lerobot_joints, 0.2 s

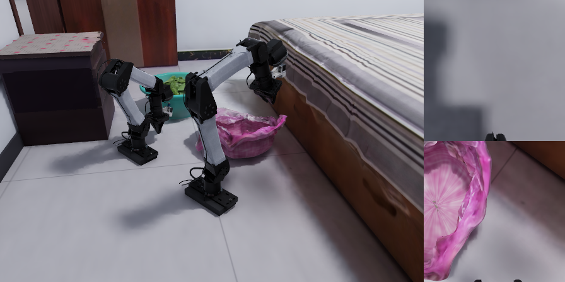R joints -13 76 98 -84 -7 -11, 272 -272 324, 48 1 -88, 0 -100 -1, 23. L joints 14 65 32 -57 0 -1, 143 265 46, 0 0 -100, 25 -97 0, 4. Camera -697 -878 797, 63 59 -50, 68 -73 0
{"right_j1.pos": -13.0, "right_j2.pos": 75.7, "right_j3.pos": 98.0, "right_j4.pos": -84.3, "right_j5.pos": -6.7, "right_j6.pos": -11.5, "right_grip.pos": 25, "left_j1.pos": 14.2, "left_j2.pos": 64.9, "left_j3.pos": 31.9, "left_j4.pos": -56.9, "left_j5.pos": 0.2, "left_j6.pos": -0.8, "left_grip.pos": 4}

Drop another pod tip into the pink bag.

{"right_j1.pos": -13.0, "right_j2.pos": 75.7, "right_j3.pos": 98.0, "right_j4.pos": -84.3, "right_j5.pos": -6.7, "right_j6.pos": -11.5, "right_grip.pos": 25, "left_j1.pos": 14.1, "left_j2.pos": 64.6, "left_j3.pos": 33.1, "left_j4.pos": -58.8, "left_j5.pos": 0.5, "left_j6.pos": -0.9, "left_grip.pos": 1}
